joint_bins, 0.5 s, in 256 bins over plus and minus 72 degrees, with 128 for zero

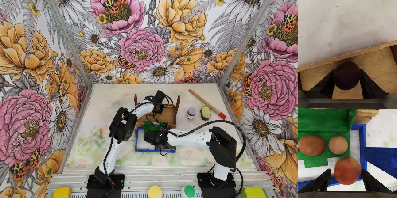R joints 65 106 73 -58 22 71, 193 -38 52, 33 -18 -93, -11 -98 15, 75. L joints -35 131 103 -33 -8 -14, 463 2 38, 46 -16 -87, -34 -94 -1, 52. Camera -126 71 889, 63 -1 -78, -1 -100 0

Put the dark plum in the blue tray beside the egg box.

128 122 149 89 141 151 156 126 119 133 113 126 125 129
